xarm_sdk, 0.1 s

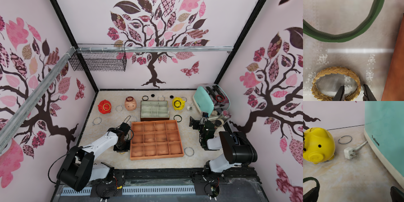R 366 -309 82, 96 2 -29, -2 -99 -12, 95. L 159 224 14, -2 -6 -100, 3 -100 6, 26. Camera -123 47 883, 64 -1 -77, -1 -100 0
right.set_servo_cartesian([365.5, -308.9, 81.8, -157.5, -71.6, -22.6])
right.set_gripper_position(850)
left.set_servo_cartesian([158.8, 224.2, 14.0, 176.4, 1.2, 1.8])
left.set_gripper_position(231)

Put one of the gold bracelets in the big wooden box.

right.set_servo_cartesian([365.6, -306.1, 83.4, -157.6, -71.2, -22.1])
right.set_gripper_position(499)
left.set_gripper_position(0)
